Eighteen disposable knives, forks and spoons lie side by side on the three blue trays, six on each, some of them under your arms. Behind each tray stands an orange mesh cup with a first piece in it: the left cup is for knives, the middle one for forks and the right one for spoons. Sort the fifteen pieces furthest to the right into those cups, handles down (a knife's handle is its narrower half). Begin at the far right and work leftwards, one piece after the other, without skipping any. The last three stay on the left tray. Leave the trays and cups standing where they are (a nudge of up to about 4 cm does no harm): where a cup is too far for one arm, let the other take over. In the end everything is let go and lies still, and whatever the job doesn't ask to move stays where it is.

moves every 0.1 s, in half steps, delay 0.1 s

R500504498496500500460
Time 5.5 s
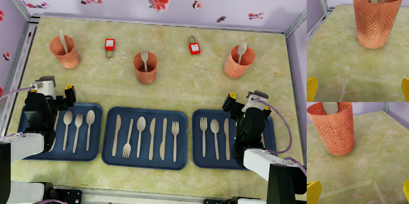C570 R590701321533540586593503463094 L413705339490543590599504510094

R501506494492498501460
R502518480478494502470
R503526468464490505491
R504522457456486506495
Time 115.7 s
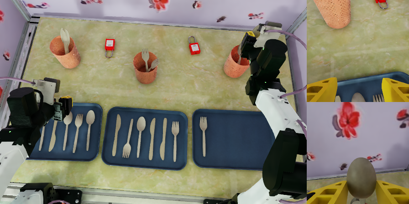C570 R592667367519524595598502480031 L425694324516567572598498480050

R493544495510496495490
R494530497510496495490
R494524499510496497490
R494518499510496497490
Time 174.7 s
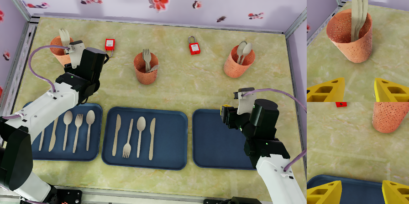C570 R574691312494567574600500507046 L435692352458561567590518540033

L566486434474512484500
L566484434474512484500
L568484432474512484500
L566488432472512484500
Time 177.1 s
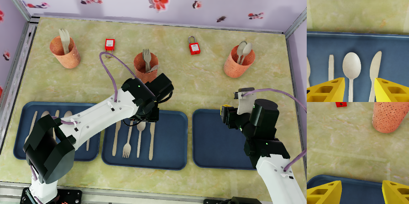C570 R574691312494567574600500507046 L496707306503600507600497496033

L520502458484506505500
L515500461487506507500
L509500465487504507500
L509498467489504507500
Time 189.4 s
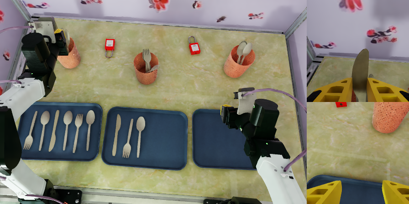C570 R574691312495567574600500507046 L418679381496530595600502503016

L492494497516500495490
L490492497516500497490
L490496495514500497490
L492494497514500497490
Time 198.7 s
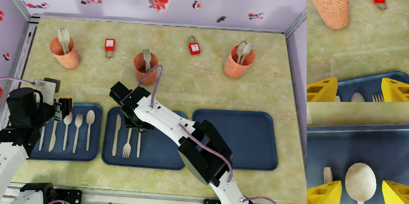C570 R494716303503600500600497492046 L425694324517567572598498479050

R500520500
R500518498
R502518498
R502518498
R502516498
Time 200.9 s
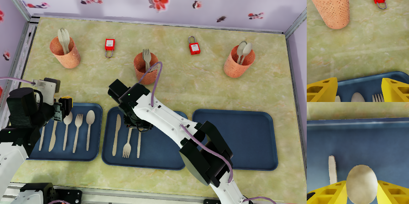C570 R494711302504600498599495491031 L425694324517567572598498479050

R499464508506500503490
R501468506506500503490
R499472508506500503490
R499478506504500504490
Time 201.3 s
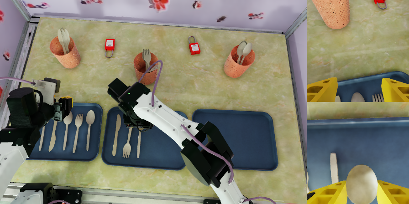C570 R494709302504600498600496491031 L425694324517567572598498479050

R501490506
R502502504
R504506502
R504506502
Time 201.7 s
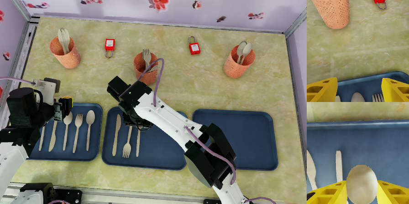C570 R494706303502600500600498491031 L425694324517567572598498479050

R502506502
R502506502
R502504500
R502506500
R502506500
R502506500
R500504498
R506504503502498498490 L507504493496498500493
R513502509506498497490 L513508487492496501493
R530496525512494495490 L529518469484490501500
R548488540518490494490 L544526450474486502500
R555472555526488496490 L550532435470482503500
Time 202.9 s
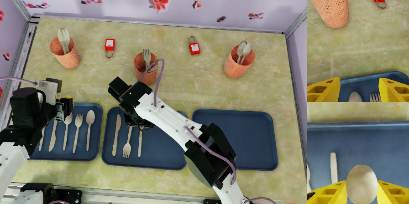C570 R495707303505600501600495491031 L426694324516568572598498480044

R556462563530488497490 L542532430468476503500
R550456564530486499490 L536530429468472505500
R548458564530486497490 L534530429470472505500
R548460562530486497490 L536528431472474505500
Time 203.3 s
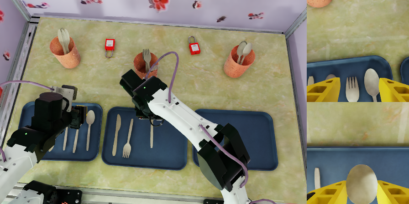C570 R505702311508599512600493495031 L438698314513577562599495485044

R548460562530486495490 L536528432472478505500
R548456560528488497490 L536528436472482506500
R546452560528490497490 L539530438475484508500
R546448560530490499490 L538532436475488508500
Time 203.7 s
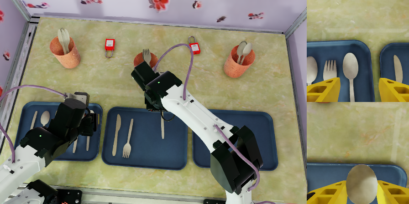C570 R514696318510597523600491498031 L448700307512583555599493490044

R546448560530490499490 L538530436477488510500
R546446560530490499490 L537528438477490510500
R544444564532492499490 L537528438477490512500
R544444564532492499490 L535528439477490514500
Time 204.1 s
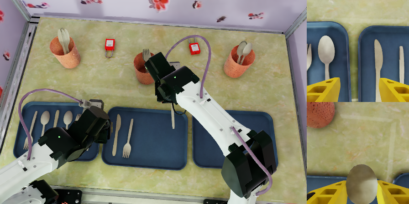C570 R521690324510594532600490499031 L458702300512587548599491491043

R544442564532492499490 L532528437477492514500
R544440564534492499490 L530528437479492516500
R546438564534492499490 L528528435480494518500
R546436564536492499490 L533526441484500520500
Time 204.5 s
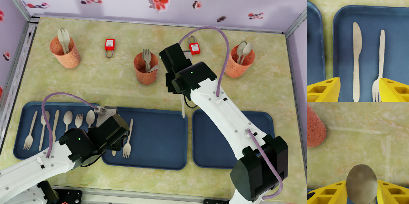C570 R530682332510589544599489500031 L470705292512591539599491492043

R544432566536492499490 L533522447488506519500
R544430568538490497490 L520520458492508519500
R544430568538490497490 L507518467494508519500
R544426568540492496490 L490518475496504518500
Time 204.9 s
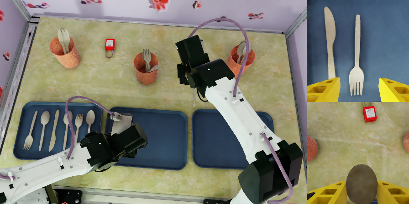C570 R539674339510583554599488500031 L481706286513593535599491488043

R544424568542492496490 L478516480496502518500
R544422568542492496490 L472514482496500518500
R546420568542492496490 L470514483496500518500
R546418568544492496490 L472514482496500518500
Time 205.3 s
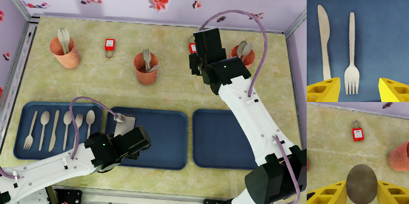C570 R547667346511576565599485500031 L482706285513593535599491486043

R544414568546490498490 L470516483496500518500
R542410566546488498490 L472514484497500516500
R540408567546488498490 L479508490499500512500
R538408565548488498490 L484506495499500508500
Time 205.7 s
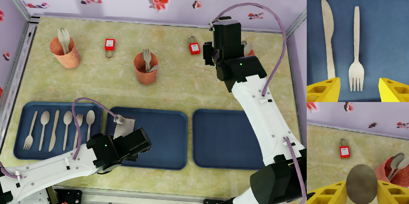C570 R557660353514566574598481498031 L480707284509594533599496486043

R536404565550488498490 L490504497
R538402563550488498490 L494504499
R538402561552488495490 L498502500
R541408559550488496490
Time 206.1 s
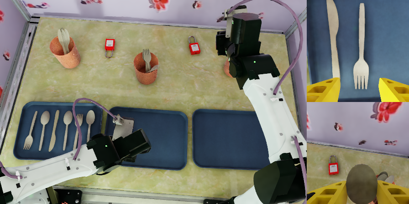C570 R566653359515554583598479496031 L479708283506594533599499486043

R541412555550490496490
R539426551546492498490
R536440547542492498490
R530454541538492499490
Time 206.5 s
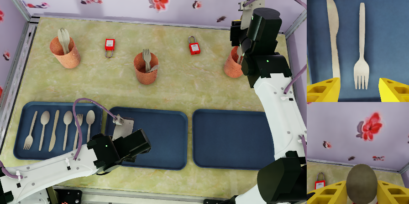C570 R576646364517541589597477492031 L479708283506594533599499486043

R526464540536492501490
R520474538534492501490
R515480537534492503490
R513488535535494505490
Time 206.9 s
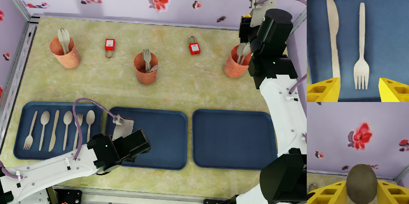C570 R582644367518532593597479489031 L479708283506594533599499486043

R513496535533494507490
R513506531531494509490
R510516527529496511490
R510532523527496514490
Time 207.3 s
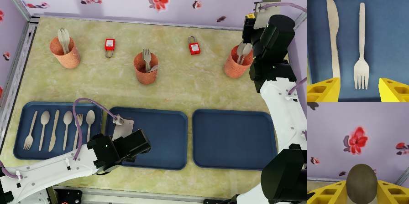C570 R585646368518525595597481486031 L479708283506594533599499486043

R508540519526496516490
R507548515524496516490
R507550511522498518490
R505552508522498518490
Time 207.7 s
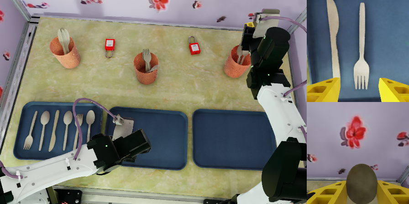C570 R588656367519524595598487484031 L479708283506594533599499486043

R505554506520496516490
R504554504518496516490
R502554502516496517490
R499530506517496513490
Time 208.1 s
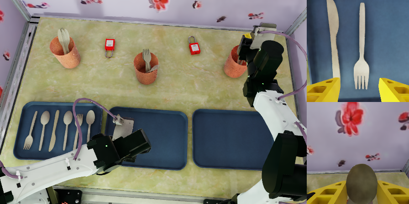C570 R590668365520525595598493481031 L479708283506594533599499486043

R497526506515496511490
R497522506515496509490
R496528504513496509490
R497526506511496507490
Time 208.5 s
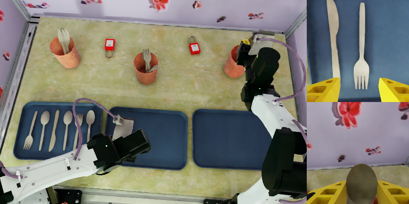C570 R590674363520526594598497480031 L479708283506594533599499486043

R497522508509494505490
R497516508510494505490
R499516506510494505490
R497520506509494505490
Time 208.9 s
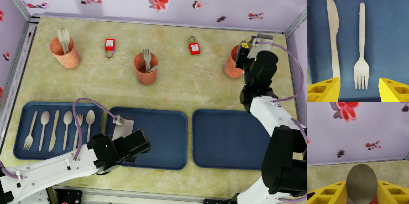C570 R591678362520528594598497480031 L479708283506594533599499486043

R495520507509494505490
R495516509509494505490
R495514509509494505490
R495516507509496505490
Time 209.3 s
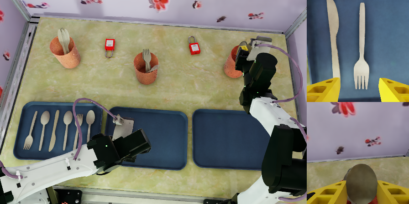C570 R591681362520530593598498480031 L479708283506594533599499486043

R495514507508496503490
R495512509508496503490
R495508510508494503490
R495506510510494503490
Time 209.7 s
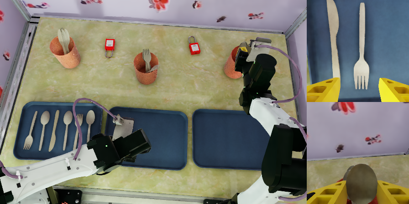C570 R591682361520530593598498480031 L479708283506594533599499486043

R495506510510494503490
R495504510510496503490
R495502509510496503490
R497490508510496503490
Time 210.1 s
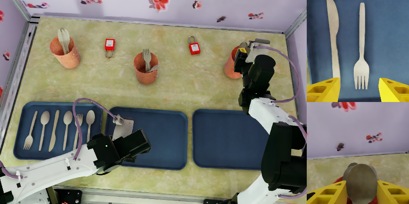C570 R591684362519531593598498481031 L479708283506594533599499486043

R499480508510498501490
R501480506508498501490
R500486504
R500492502
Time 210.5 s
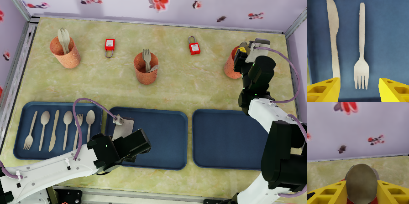C570 R590684362517528595598500482031 L479708283506594533599499486043

hold
hold
hold
R500498500500502498522 L502520498
R500498500500502498522 L504538496
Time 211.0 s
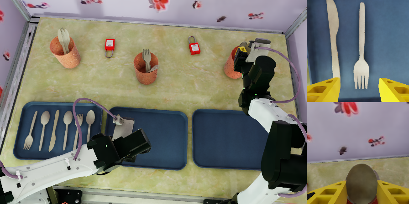C570 R590683363517527595598501482032 L479708283506594533599499486043

R500498500500502498520 L504560496
L504572496
L508560497
L512544499503500494500
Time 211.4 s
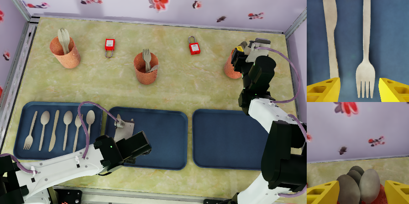C570 R590683363517527595598501482052 L477717282502595531599502486043

R502496496 L514526501505500491500
R501494492 L512518501505500491500
R497482470498500500500 L506516497503500494500
R493470448 L504516496
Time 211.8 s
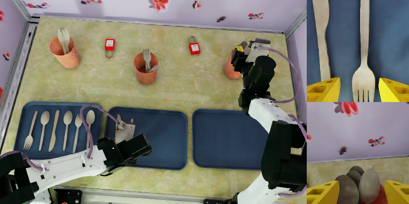C570 R590683362517527595598501482052 L478720283504595532599500486043

R487472427490498499500 L499516494
R479474420486494499500 L499516494
R475494418480490500500 L499512494
R470522416472488501500 L499510494
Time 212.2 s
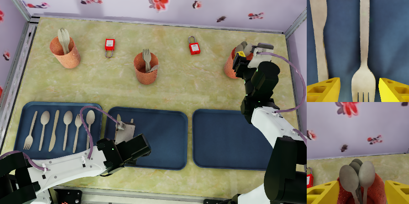C570 R589678353517529594598501482052 L478722283505594532599499486043

R468546416464484501500 L499508494
R464554417462482501500 L499508494
R462552415462480501500 L497508494
R460550411464480501500 L500506496
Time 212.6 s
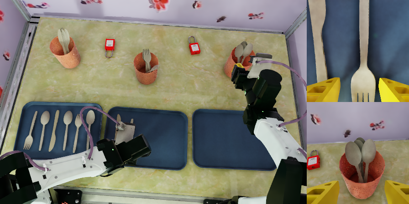C570 R586682343513541590599500486052 L478722282506594532599499486043

R460542409468480499500
R460540409470480499500
R460536409470480501500 L498502500500498500460
R458536411472480501500 L498502500500500500460
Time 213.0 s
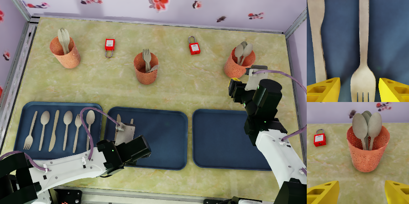C570 R584685333508551586600499491052 L478723282506594533599499486043

R458548415466478501500 L498504498498500502475
R458564417460478504500 L498504498498500502475
R456550418468478503500 L500492500498500502475
R454532414478480502500 L502480500
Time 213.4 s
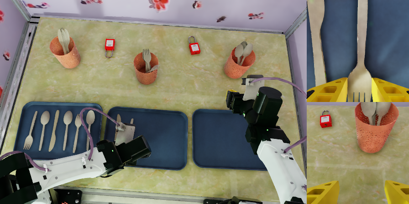C570 R580689323502562579600499497052 L479722282506594533599498486026

R459512427488482501500 L502478502
R468502453494484501500 L504464502
R475508468494488501500 L504452502
R477516472492488501500 L506444503
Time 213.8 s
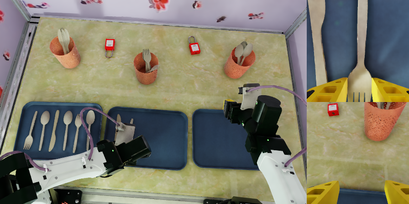C570 R577689316499564577600500501052 L478722282505594533599499486026

R477514472492490501500 L508440503
R480510476494490501500 L506446503
R480508478494490501500 L506448503
R482512478494490501500 L506448503
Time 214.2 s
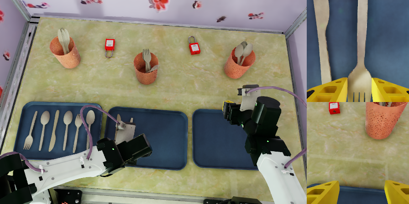C570 R577690315499564577600500502052 L478719282504595532599500486026

R482512478494490501500 L508446503
R484510481494492501500 L510442505503500494490
R489506489496494500500 L508442503503500494490
R495504494 L506448503
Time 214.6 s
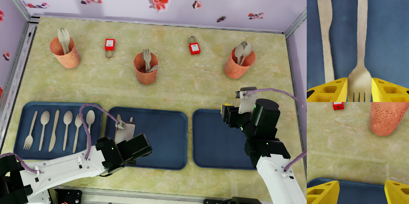C570 R575691313496566575600500505052 L478717282504595532599501486026

L506454503
L506460503
L509460505
L509460505
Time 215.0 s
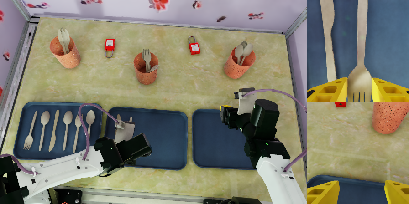C570 R574691312495567574600500507052 L478716282504595532599501486026

L509460505
L509466505
L502480502
L498496500
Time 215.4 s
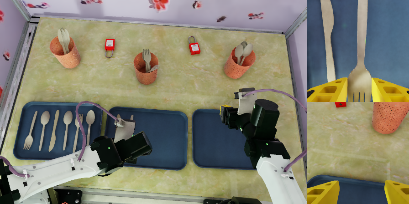C570 R574691312495567574600500507052 L480711283507594533599498486026

L496502498
hold
hold
hold
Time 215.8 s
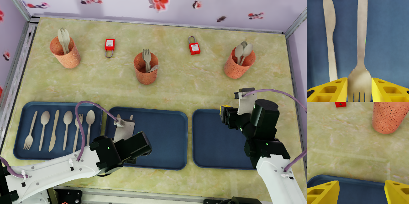C570 R574691312495567574600500507052 L479711282506594533599499486026

hold
L501496510501508506490
L497490516503516512490
L495482529504528524490
L487480537505536534490
L480482546506542542490
L470486551506544548490
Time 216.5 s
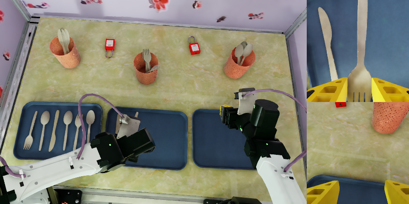C570 R574691312495567574600500507052 L481706285506594534596504474026

L466486547506546550490
L466486547507546552490
L470482551506546550490
L475480556504544550490
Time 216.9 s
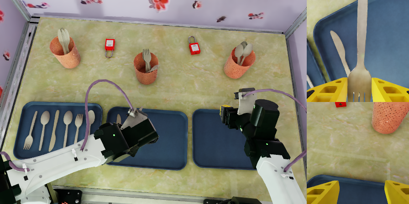C570 R574691312495567574600500507052 L480701292497592538586521455026

L475480556504544550490
L473482553502544550490
L473480555503546552490
L477476560503546554490
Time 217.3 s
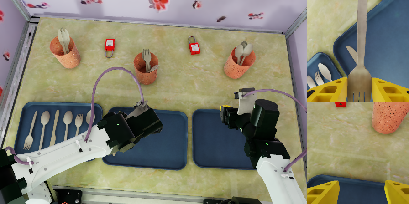C570 R574691312495567574600500507052 L479695299490590543570537439026

L484470570505546552490
L486468572505546552490
L485468574505546554490
L487470574505546554490
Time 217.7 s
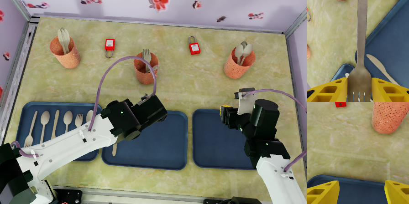C570 R574691312495567574600500507052 L480688308484585550547551428026

L487470574503544556490
L487470574503544556490
L489468575503544556490
L489470575503542556490
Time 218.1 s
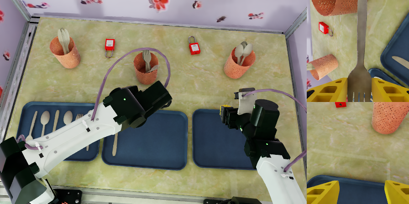C570 R574691312495566575600500507052 L481680319480580557520560423026

L491470575503542558490
L491472575501542558490
L491472575501540558490
L493472577501540558490
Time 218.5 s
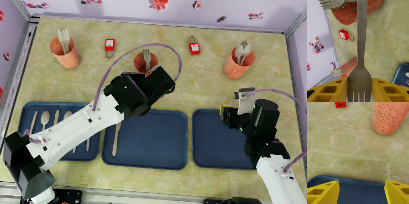C570 R574691312495566575600500507052 L482672329477573565491564424026

L493472579503538558490
L495472583503536558490
L498474585503534558490
L502476586505532554490
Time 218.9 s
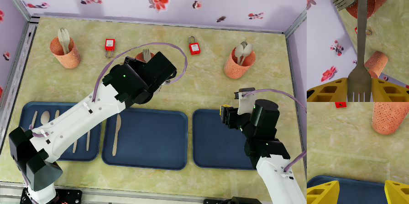C570 R574691312495566575600500507052 L482664338474566570461560430026

L504478584507532554490
L508478584507532552490
L512488589510526543490
L513500595511518535490
